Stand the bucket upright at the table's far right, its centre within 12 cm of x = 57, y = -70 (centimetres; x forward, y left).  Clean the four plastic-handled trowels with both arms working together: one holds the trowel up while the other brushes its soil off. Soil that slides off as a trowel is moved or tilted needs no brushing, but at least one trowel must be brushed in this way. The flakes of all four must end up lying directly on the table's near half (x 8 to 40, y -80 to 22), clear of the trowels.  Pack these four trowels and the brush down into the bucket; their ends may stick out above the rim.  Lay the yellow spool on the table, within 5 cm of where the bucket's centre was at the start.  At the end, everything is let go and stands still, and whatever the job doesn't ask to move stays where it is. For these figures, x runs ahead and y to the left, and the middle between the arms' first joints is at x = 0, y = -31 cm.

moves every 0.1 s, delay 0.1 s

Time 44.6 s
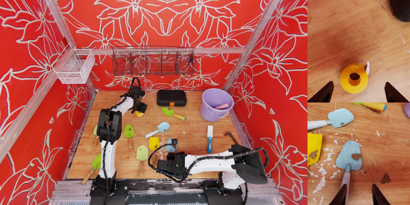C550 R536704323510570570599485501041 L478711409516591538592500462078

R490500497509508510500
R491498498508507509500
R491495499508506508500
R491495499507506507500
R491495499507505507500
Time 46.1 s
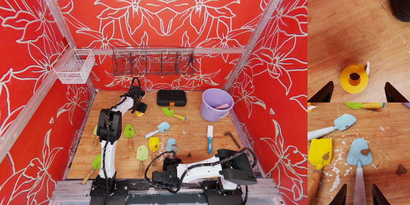C550 R530707319507563577599501490041 L478711409516591538592500462078

R503498501
R502499500
hold
hold
hold
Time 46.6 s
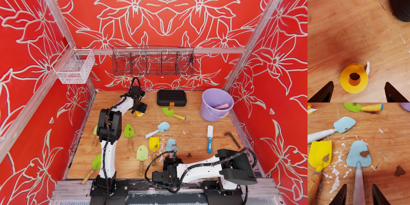C550 R530706319508562578599500490041 L478711409516591538592500462078

hold
R499505500
R498510499
R498520499
R498530498
R499534498
R500535499
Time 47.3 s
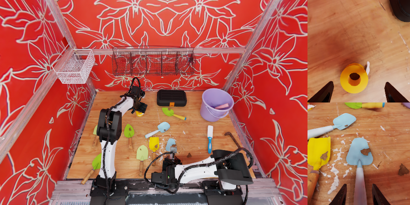C550 R530711319509562578599499490041 L478711409516591538592500462078

R499528499
R498522499500500503500
R499515499500500503485
R500511499499500502485
R502508500499500501484
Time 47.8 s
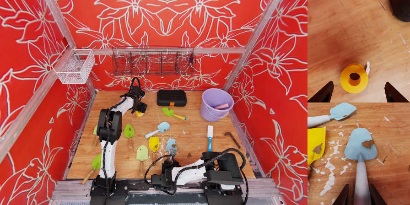C550 R529719319508562578599500490030 L478711409516591538592500462078

R503507500499500501492
R504506500499500500490
R504504499499500499490
R504502498499500499478
R503500498498500499478
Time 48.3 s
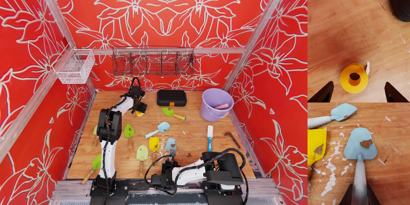C550 R529719319507561579599501490022 L478711409516591538592500462078

R504490499498500499478
R505480499
R515468502494501500490
R522459505491501501490
R533463509486502501490
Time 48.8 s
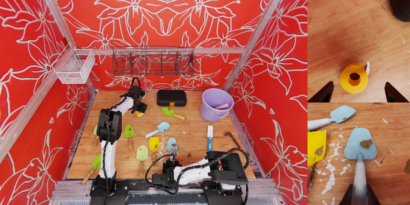C550 R530714319507563577599502489022 L478711409516591538592500462078

R543475510483502499490
R546487508482500496490
R545492505481499497490
R542492505480498498490
R542491505480497500490
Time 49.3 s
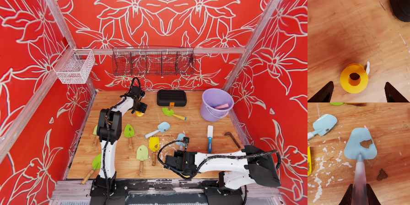C550 R546703326509575565598504482022 L478711409516591538592500462078

R528495500484496500490
R526495499483495500490
R528494501481495501490
R528492503482496503490
R520484505480495505490
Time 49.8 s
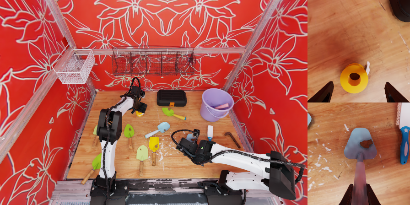C550 R561701330512587548597500476022 L478711409516591538592500462078

R509480506477493507490
R500477512475492509490
R496478513473492510490
R494482510472491510490
R494483510472491510490
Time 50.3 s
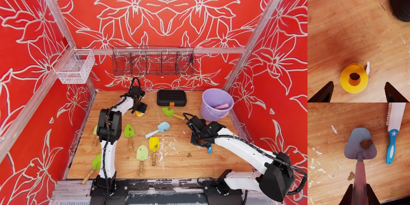C550 R568694337508597522597498474022 L478711409516591538592500462078

R494485505477492510490
R494488501482493509490
R495490496486494508490
R495490498488495507490
R496490501490497507490
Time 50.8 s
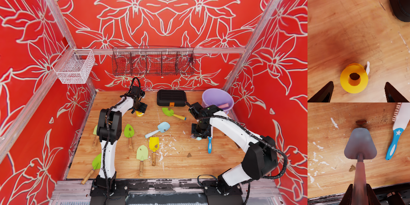C550 R568691342503600497598497479022 L478711409516591538592500462078

R495491502493497506490
R495492499495498506490
R495493497497498505490
R495494498498498505490
R495494499499499505490
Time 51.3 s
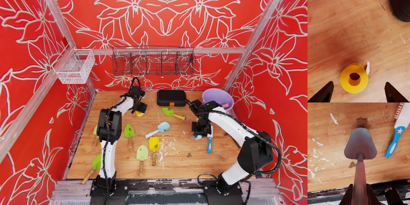C550 R568690342501600490598497480022 L478711409516591538592500462078

R495494500499499505490
R496495500500499504490
R497497500
R498499499
hold
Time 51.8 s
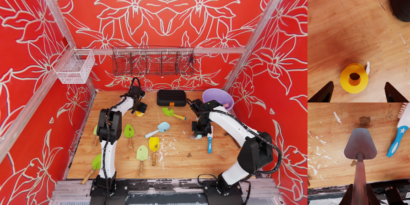C550 R568689342498599490598500481022 L478711409516591538592500462078

hold
hold
hold
R503494503502498499490 L504500494501502499460
R506488506504496499490 L508500488503505498460
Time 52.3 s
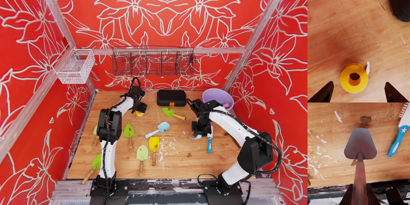C550 R567689342497599489598501482022 L478711409516591538592500462069

R512478513507491499490 L515500476505509496474
R517470518510487498490 L524492468509514493495
R518471516510487497490 L527482475512514491500
R519470514511485496490 L530477479515516490500
R520469514511483496490 L530479479516516489500
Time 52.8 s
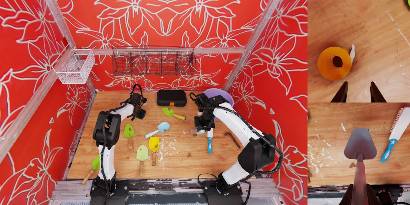C550 R571681348497600498600503492022 L482715397522590537588497453035

R520468515511484496490 L528485475514516490500
R521466518512483496490 L531487472514517489500
R522466518512482496490 L532485472515518488500
R520468516511483496490 L530484473515517488500
R521468518512482495490 L531483472515518488500
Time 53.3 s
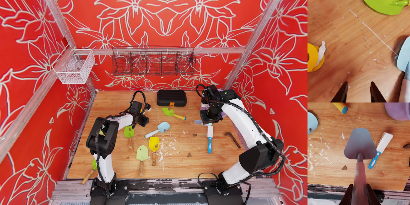C550 R578669354498599511599500510022 L490715384538583541578495438035

R521468519512482495490 L532483472516518488500
R521471520512483495490 L530484472515517488500
R523473523511482495490 L528485473514516489500
R525476526510481494490 L526484476514515489500
R522481525509483494490 L522484481513513490500
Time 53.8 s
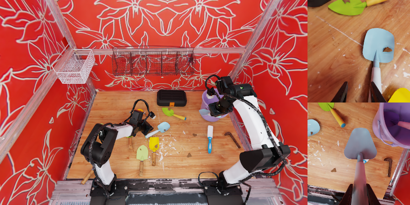C550 R586656360499597525596494528022 L499714371553574541565496424035

R524486529508483494490 L518484488511510492500
R526490531507483494490 L513484494509507494500
R524492531506485495490 L510485497507506495500
R525496532505484495490 L507488496505505496500
R525499533505483494490 L506490496504504496500
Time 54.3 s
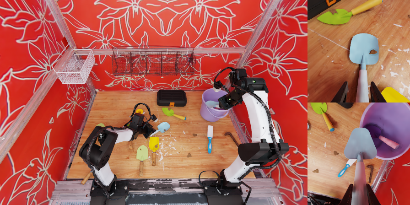C550 R598650369502595532589484543022 L504713368560568542559498419035

R522500529504486495490 L505492496504503497500
R523506531503485495490 L504492496503503497500
R524509534503484495490 L504492496503503497500
R521509531502486496490 L504492497503503497500
R520516533501485495490 L503495498502502498500
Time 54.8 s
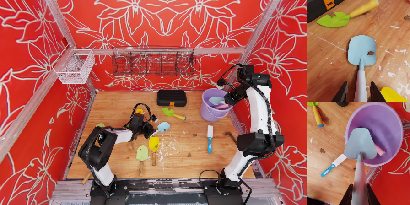C550 R609651377503594533580478556022 L504711367562566542557499418035

R518520534500483495490 L502498499
R515520531500484496490
R515526533499483496490
R513531532499482495490
R510530531499482496490
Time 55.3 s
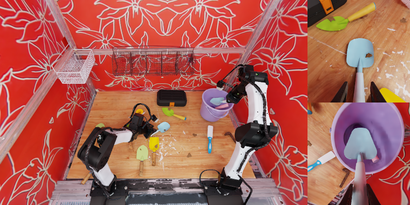C550 R617660385503596528567477570022 L505710367564564542556499417035

R508535531498482496490
R507539531497482496490
R506540531498483496490
R504541530498483497490
R502542529498483497490
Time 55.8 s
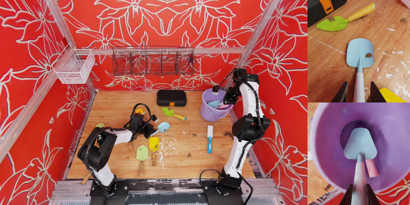C550 R619674393502598521550481584022 L505710367564564542556499417035

R501535525498485497490
R499533523499487498490
R499530521500488498490
R498527518500489498490
R496529517499490499490
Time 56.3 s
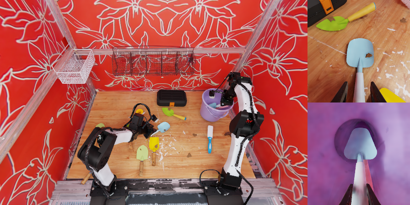C550 R621685399501598518536483592022 L505710367564564542556499417035

R496527513499492499490
R496523511499494499490
R496516509500496499490
R497514507
R497514506499499500520
